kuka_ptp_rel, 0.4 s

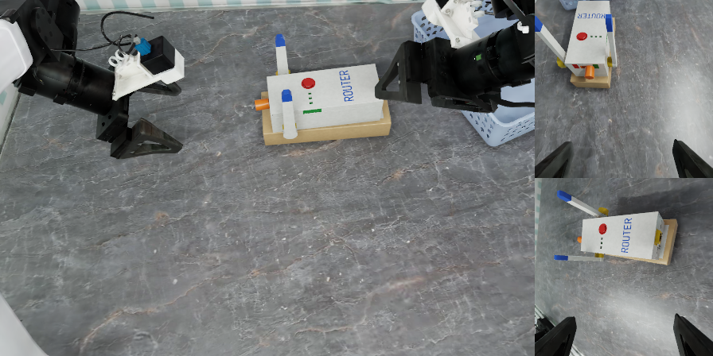R joints 16 104 89 -47 -28 14, 402 -108 184, 27 56 -79, 24 -83 -51, 89. L joints 3 111 91 -66 45 85, 385 210 159, 10 -70 -71, -99 -14 0, 89. Camera -1 5 713, 47 11 -88, 6 -99 -9

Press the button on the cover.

END
